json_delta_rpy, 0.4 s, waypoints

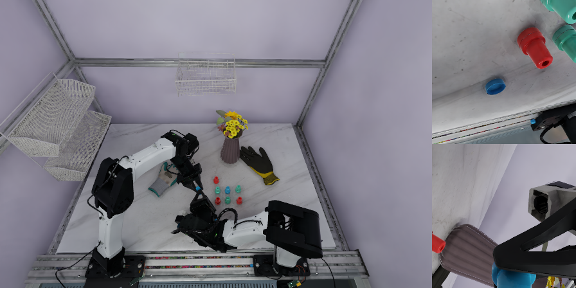R 222 -9 122, 96 11 -26, 19 43 88, 40. L 257 8 118, -37 -44 -82, 26 -89 36, 24. Camera -128 -52 866, 64 -1 -77, -1 -100 1

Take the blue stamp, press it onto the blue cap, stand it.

{"right": {"position": {"x": 5.9, "y": 13.2, "z": 1.0}, "rotation": {"roll": 1.5, "pitch": 0.4, "yaw": 2.6}, "grip": 0.40}, "left": {"position": {"x": 0.0, "y": 1.0, "z": -2.0}, "rotation": {"roll": 0.2, "pitch": 0.0, "yaw": -0.2}, "grip": 0.00}}
